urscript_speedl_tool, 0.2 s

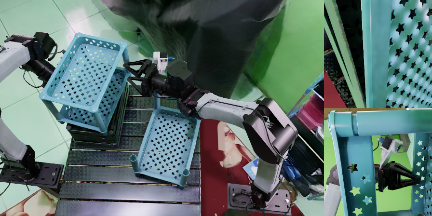R -103 730 526, -90 8 43, 6 100 -6, 70. L -315 851 526, 53 83 -16, 80 -55 -23, 12. Camera 984, 0 88 48, 100 0 0

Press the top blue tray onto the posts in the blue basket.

speedl(in_tool([0.000, 0.004, 0.055, 0.00, -0.01, 0.01]), a=5) # right
rq_move(66) # right
speedl(in_tool([0.000, 0.000, 0.000, 0.00, 0.00, 0.00]), a=5) # left
rq_move(255) # left
